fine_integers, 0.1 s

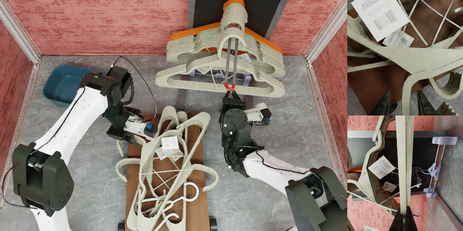R 457 -182 187, 98 -12 -15, -15 2 -99, 5. L 323 112 139, -20 -37 -91, -90 43 2, 39. Camera 10 7 913, 45 -1 -89, -1 -100 1
45715,-18236,18666,-12515,14147,-12145,544,32278,11229,13901,14737,-23223,2946,3897

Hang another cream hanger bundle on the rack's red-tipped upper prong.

49246,-18546,18055,-11841,13639,-12712,0,31969,10812,13258,14866,-22951,2972,0
